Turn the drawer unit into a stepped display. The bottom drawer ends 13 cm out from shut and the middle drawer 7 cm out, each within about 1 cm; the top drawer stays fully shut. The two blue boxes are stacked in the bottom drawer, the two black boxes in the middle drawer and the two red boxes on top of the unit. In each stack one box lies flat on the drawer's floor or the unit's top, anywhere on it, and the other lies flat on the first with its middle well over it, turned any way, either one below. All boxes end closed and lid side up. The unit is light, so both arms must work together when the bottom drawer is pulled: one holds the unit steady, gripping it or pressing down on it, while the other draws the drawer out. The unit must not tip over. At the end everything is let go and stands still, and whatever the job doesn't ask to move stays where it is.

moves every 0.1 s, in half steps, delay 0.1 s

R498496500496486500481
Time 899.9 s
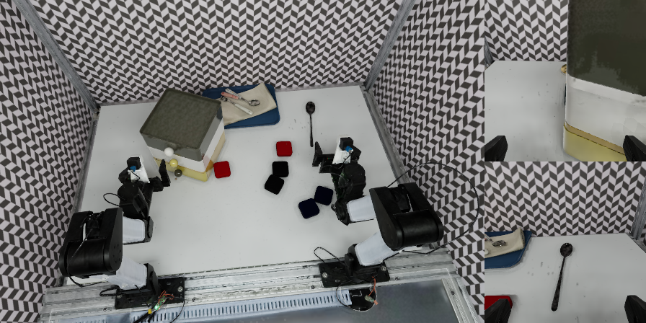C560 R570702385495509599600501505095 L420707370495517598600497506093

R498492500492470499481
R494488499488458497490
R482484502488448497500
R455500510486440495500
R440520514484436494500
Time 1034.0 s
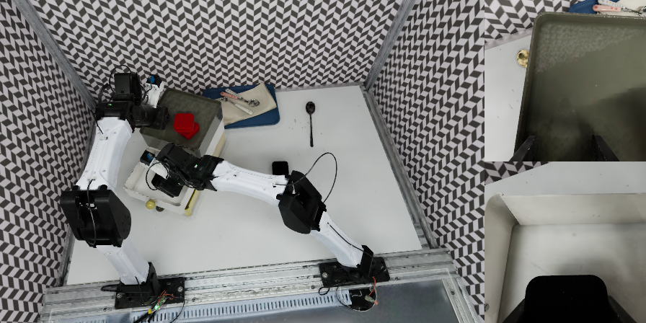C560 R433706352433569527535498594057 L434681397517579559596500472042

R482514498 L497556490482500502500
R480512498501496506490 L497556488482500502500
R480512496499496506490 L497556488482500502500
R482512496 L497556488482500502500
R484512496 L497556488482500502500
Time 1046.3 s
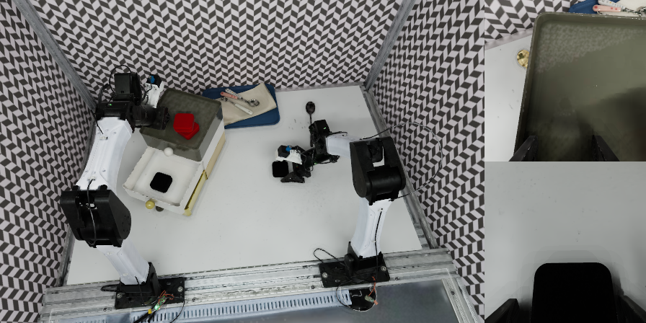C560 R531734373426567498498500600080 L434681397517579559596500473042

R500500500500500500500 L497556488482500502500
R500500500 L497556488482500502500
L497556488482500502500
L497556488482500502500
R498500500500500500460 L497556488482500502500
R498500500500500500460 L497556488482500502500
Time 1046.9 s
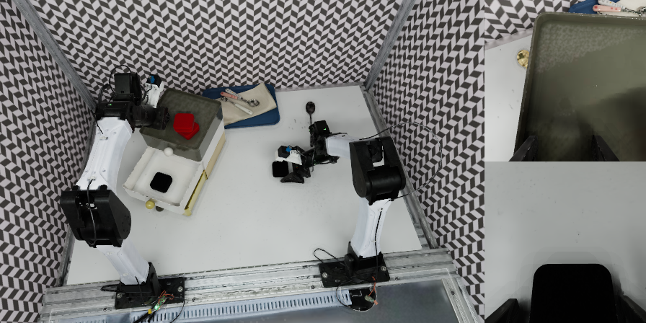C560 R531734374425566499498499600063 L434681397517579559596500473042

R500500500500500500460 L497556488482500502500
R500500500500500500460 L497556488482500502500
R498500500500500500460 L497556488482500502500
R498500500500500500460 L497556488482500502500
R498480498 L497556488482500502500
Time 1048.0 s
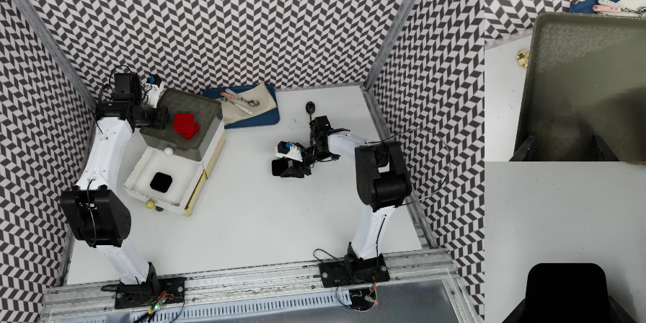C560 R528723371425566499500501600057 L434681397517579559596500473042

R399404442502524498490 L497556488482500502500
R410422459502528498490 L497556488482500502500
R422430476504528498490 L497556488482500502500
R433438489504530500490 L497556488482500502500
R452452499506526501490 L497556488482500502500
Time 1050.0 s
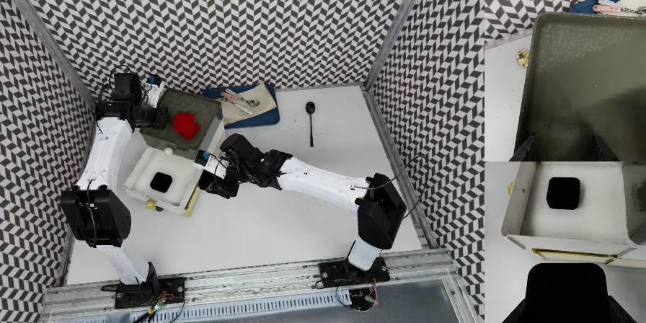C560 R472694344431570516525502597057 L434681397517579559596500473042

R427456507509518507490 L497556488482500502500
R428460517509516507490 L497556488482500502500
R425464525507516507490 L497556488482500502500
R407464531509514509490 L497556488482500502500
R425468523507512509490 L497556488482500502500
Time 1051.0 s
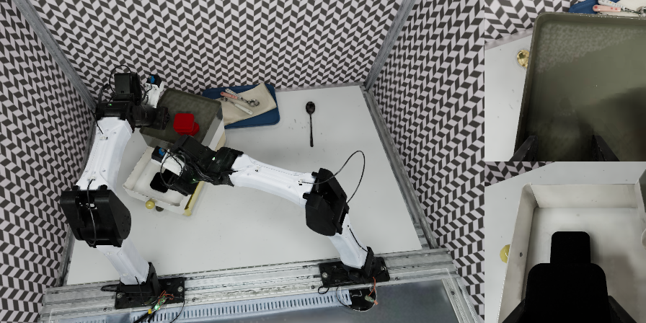C560 R445696347433572521531501595057 L434681397517579559596500473042

R464482515509506511490 L497556488482500502500
R468476515511506513490 L497556488482500502500
R464480517511506513490 L497556488482500502500
R464484515511506513490 L497556488482500502500
R464480515511506515490 L497556488482500502500
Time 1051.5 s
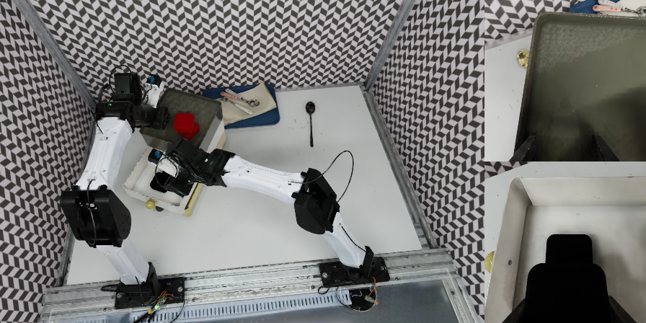C560 R442701348435573520531501595057 L434681397517579559596500473042

R464472517511506515490 L497556488482500502500
R462470516512506517490 L497556488482500502500
R462472516512506517490 L497556488482500502500
R466470515511506515490 L497556488482500502500
R470468515511506515490 L497556488482500502500
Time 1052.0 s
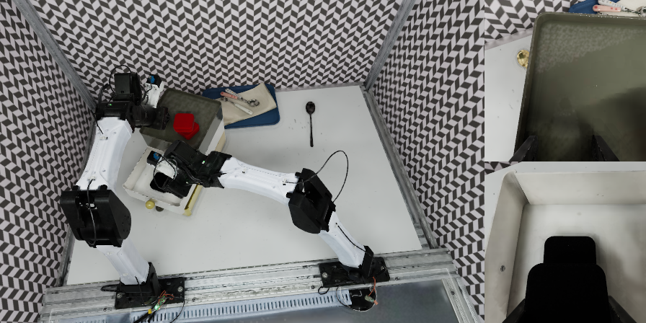C560 R440704349435573520531501595057 L434681397517579559596500473042

R473464513511506515490 L497556488482500502500
R475460514511506515490 L497556488482500502500
R475458514511506515490 L497556488482500502500
R475460514511506515490 L497556488482500502500
R475460514511506515490 L497556488482500502500
R475460514511506515490 L497556488482500502500
R475460514511506515490 L497556488482500502500
R475460514511506515490 L497556488482500502500
R477462512511506513490 L497556488482500502500
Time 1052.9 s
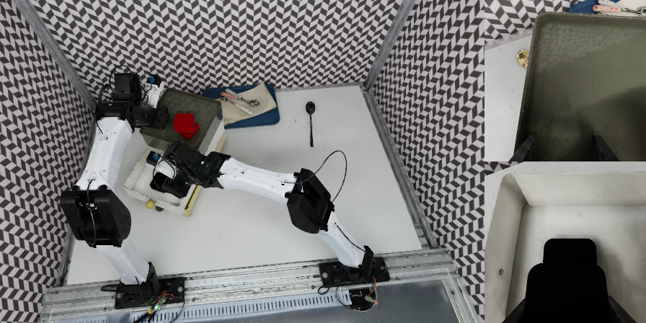C560 R439704349434572521532501595057 L434681397517579559596500473042

R483472508509504511490 L497556488482500502500
R489484505505502507490 L497556488482500502500
R496494504 L497556488482500502500
R500496504 L497556488482500502500
L497556488482500502500
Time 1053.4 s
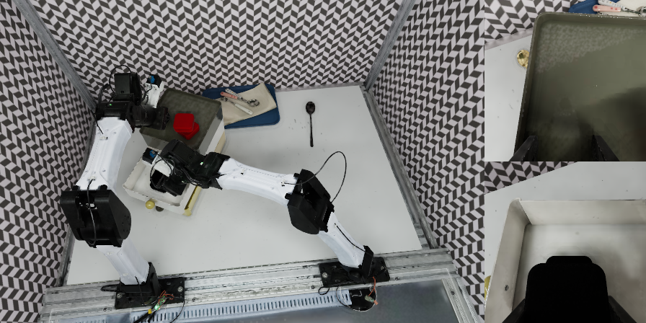C560 R436700350431568524533499595057 L434681397517579559596500473042

L497556488482500502500
R496502504 L497556488482500502500
R493506505 L497556488482500502500
R489512507 L497556488482500502500
R487514507 L497556488482500502500
R487514507 L497556488482500502500
R487510507 L497556488482500502500
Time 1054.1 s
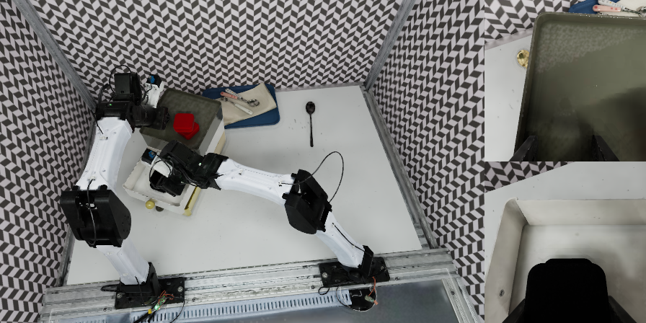C560 R435703351431568524533499594057 L434681397517579559596500473042

R487508507 L497556488482500502500
R487508505 L497556488482500502500
R487512505 L497556488482500502500
R487514505 L497556488482500502500
R490510503 L497556488482500502500
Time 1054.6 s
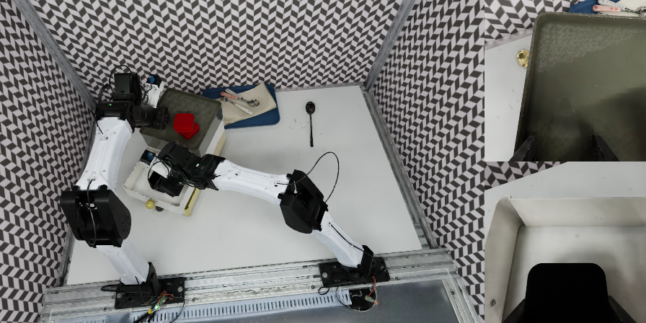C560 R433705352431568525533499594057 L434681397517579559596500473042

R494510501 L497556488482500502500
R496508502 L497556488482500502500
R498512500 L497556488482500502500
R500522498 L497556488482500502500
R504530496 L497556488482500502500
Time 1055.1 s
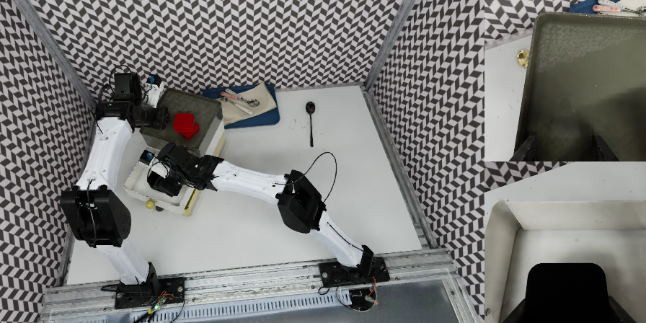C560 R432706352430567525533499594057 L434681397517579559596500473042

R504528496 L497556488482500502500
R504524496 L497556488482500502500
R506526497 L497556488482500502500
R509530495 L497556488482500502500
R500500500500500500490 L497556488482500502500
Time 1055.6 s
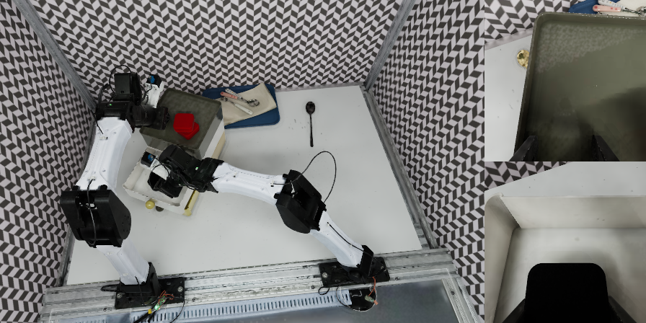C560 R431708353429565526533499594057 L434681397517579559596500473042

R500500500500500500490 L497556488482500502500
L497556488482500502500
L497556488482500502500
L497556488482500502500
R502502500500500500516 L497556488482500502500
R502502500500500500516 L497556488482500502500
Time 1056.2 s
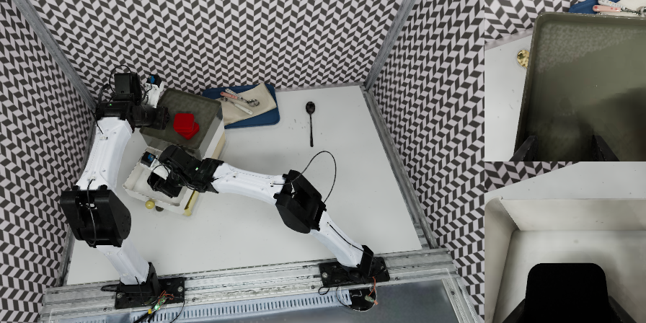C560 R431708353428565526533498594057 L434681397517579559596500473042

R502502500500500498514 L497556488482500502500
L497556488482500502500
L497556488482500502500
L497556488482500502500
R511486495 L497556488482500502500
R521468492 L497556488482500502500
R533442487 L497556488482500502500
R546416482 L497556488482500502500
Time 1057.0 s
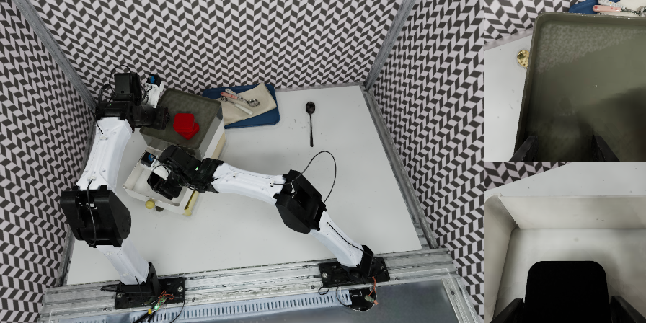C560 R431709353429566526533499594071 L434681397517579559596500473042

R548398463 L497556488482500502500
R544394444500500502500 L497556488482500502500
R531426451 L497556488482500502500
R521464466 L497556488482500502500
R519494486499502494500 L497556488482500502500
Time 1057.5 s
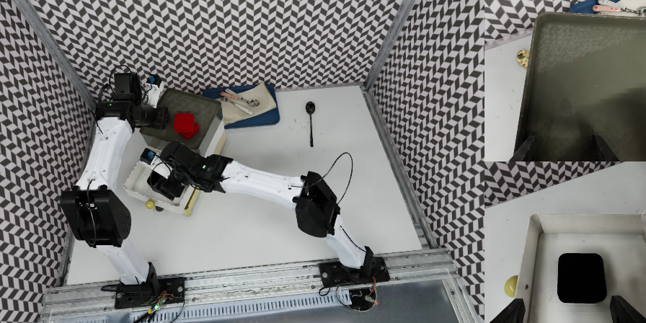C560 R436693346427564525532499595071 L434681397517579559596500473042

R522504500499504494500 L497556488482500502500
R518500502 L497556488482500502500
R516498500 L497556488482500502500
R516496500 L497556488482500502500
R516496500 L497556488482500502500
R514496499 L497556488482500502500
R514496499 L497556488482500502500
R514494499 L497556488482500502500
R514494499 L497556488482500502500
R514496499 L497556488482500502500
R514494499 L497556488482500502500
R514494499 L497556488482500502500
R514494499 L497556488482500502500
R514494499 L497556488482500502500
R514494499 L497556488482500502500
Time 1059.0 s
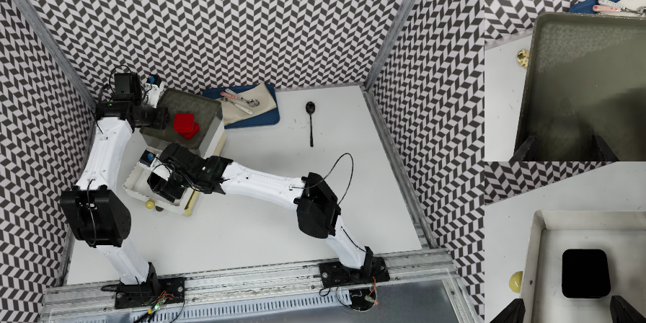C560 R437694345429565526533498595071 L434681397517579559596500473043

R514492499 L497556488482500502500
R510488501 L497556488482500502500
R506482501 L497556488482500502500
R504482502 L497556488482500502500
R504484502 L497556488482500502500
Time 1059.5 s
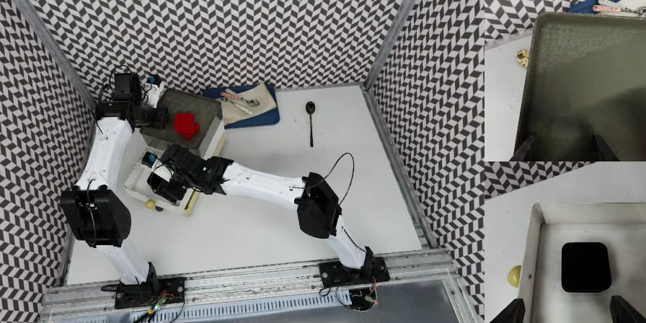C560 R438695345430567525533499594071 L434681397517579559596500473043

R504484502 L497556488482500502500
R504484502 L497556488482500502500
R501486490500500502460 L497556488482500502500
R496488476500500502460 L497556488482500502500
R490494459500500502460 L497556488482500502500
R484500442500500500480 L497556488482500502500
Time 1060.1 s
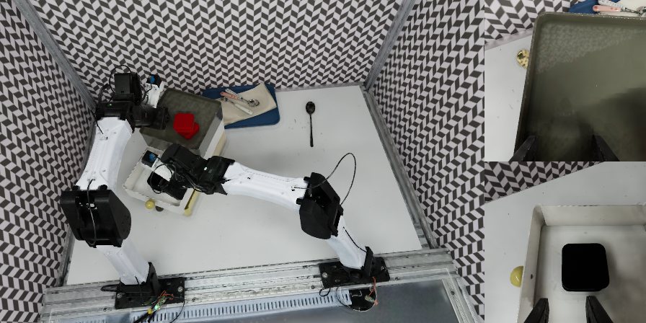C560 R438694344430566526534499594028 L434681397517579559596500473043

R477502427500500500488 L497556488482500502500
R475500425 L497556488482500502500
R477512429 L497556488482500502500
R480522438500502500500 L497556488482500502500
R486542460498504496500 L497556488482500502500
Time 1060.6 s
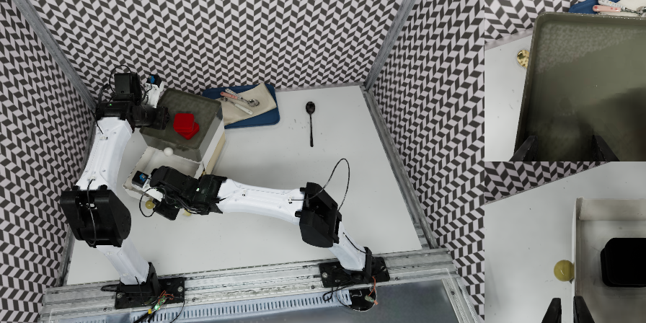C560 R434696329431568524532498595012 L434681397517579559596500473043

R486554479499504494500 L497556488482500502500
R495558512499504494500 L497556488482500502500
R503566534499502492500 L497556488482500502500
R510562557499502492500 L497556488482500502500
R513552572499500494500 L497556488482500502500
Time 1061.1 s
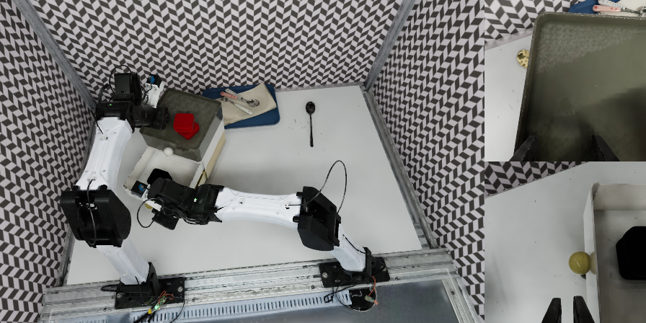C560 R435699326432569525533498594012 L434681397517579559596500473043

R506544557 L497556488482500502500
R503542547500496496500 L497556488482500502500
R502540538498492496500 L497556488482500502500
R501542530498490496500 L497556488482500502500
R498540524498492496500 L497556488482500502500
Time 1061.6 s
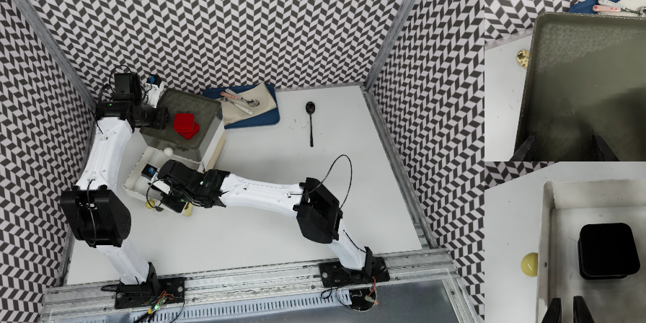C560 R439700338434570527536498593012 L434681397517579559596500473043

R499540526498494496500 L497556488482500502500
R498540522498494496500 L497556488482500502500
R496540520498494496500 L497556488482500502500
R496540518498494496500 L497556488482500502500
R496540520500494496500 L497556488482500502500
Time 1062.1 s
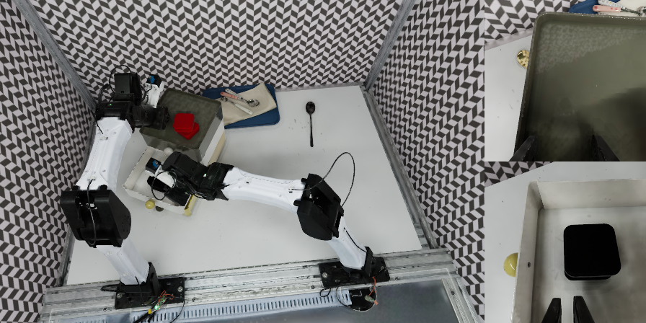C560 R440700343433570527536499593012 L434681397517579559596500473043

R496540520500494496500 L497556488482500502500
R496540520498494496500 L497556488482500502500
R494540516498494496500 L497556488482500502500
R493540509498494496500 L497556488482500502500
R489540505498494496500 L497556488482500502500
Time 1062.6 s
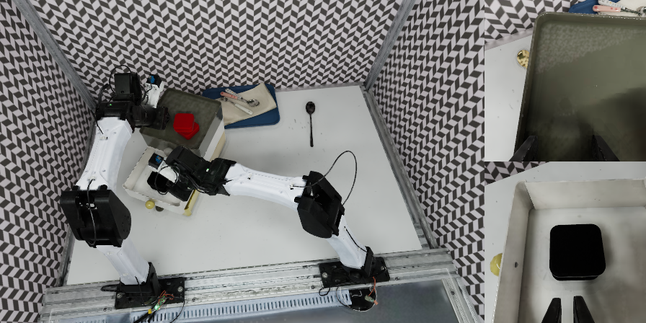C560 R442700346433570527536498593012 L434681397517579559596500473043

R488540501498494496500 L497556488482500502500
R488540501498494496500 L497556488482500502500
R490538501498496496500 L497556488482500502500
R490538501498496496500 L497556488482500502500
R490538503498496496500 L497556488482500502500
R490538503498496496500 L497556488482500502500
R490538503498496496500 L497556488482500502500
R490538501498496496500 L497556488482500502500
R490538503498496496500 L497556488482500502500
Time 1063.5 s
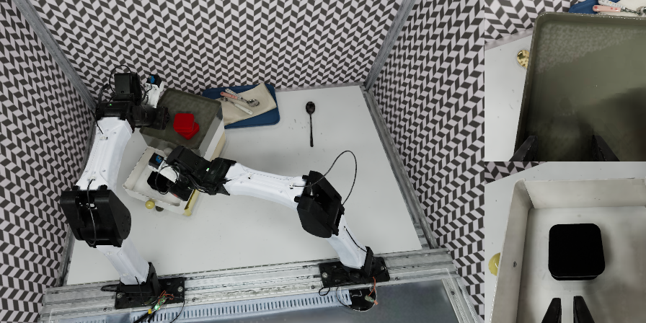C560 R442701346433570526535499594012 L434681397517579559596500473043

R490532501 L497556488482500502500
R490520501 L497556488482500502500
R492514501 L497556488482500502500
R492514503 L497556488482500502500
R492514501 L497556488482500502500
R492514501 L497556488482500502500
R492514501 L497556488482500502500
R492514501 L497556488482500502500
R492514501 L497556488482500502500
R492514503 L497556488482500502500
